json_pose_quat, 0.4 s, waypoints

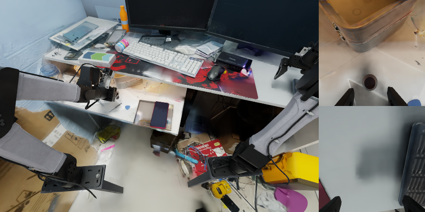R 287 -579 211, 8 -6 -100, -53 -85 1, 88. L 385 209 62, 65 -24 -72, -34 -94 1, 48. Camera -89 14 578, 59 -7 -81, -7 -100 3
{"right": {"position": [0.287, -0.579, 0.211], "rotation": [0.020, 0.960, -0.277, 0.045], "gripper": 0.088}, "left": {"position": [0.385, 0.209, 0.062], "rotation": [0.069, 0.913, -0.161, 0.368], "gripper": 0.048}}

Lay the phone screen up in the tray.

{"right": {"position": [0.288, -0.579, 0.211], "rotation": [0.020, 0.960, -0.277, 0.046], "gripper": 0.087}, "left": {"position": [0.365, 0.205, 0.103], "rotation": [0.063, 0.921, -0.157, 0.351], "gripper": 0.057}}
